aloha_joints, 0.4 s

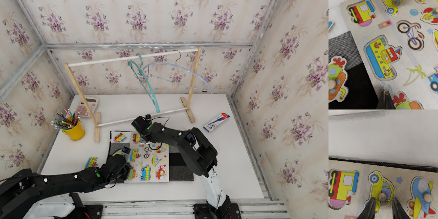R joints 46 120 85 -31 19 36, 372 6 46, 51 5 -86, 12 -99 1, 26. L joints -51 72 18 4 -15 -19, 216 114 27, 60 -30 -74, -44 -90 1, 0. Camera -134 -65 875, 65 -1 -76, -1 -100 1
[-0.884, 1.259, 0.322, 0.068, -0.266, -0.326, 0.00, 0.809, 2.097, 1.482, -0.539, 0.333, 0.621, 0.28]

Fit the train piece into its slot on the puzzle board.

[-0.797, 1.036, 0.345, -0.039, -0.176, -0.264, 0.16, 0.815, 1.865, 1.314, -0.531, 0.321, 0.607, 0.14]
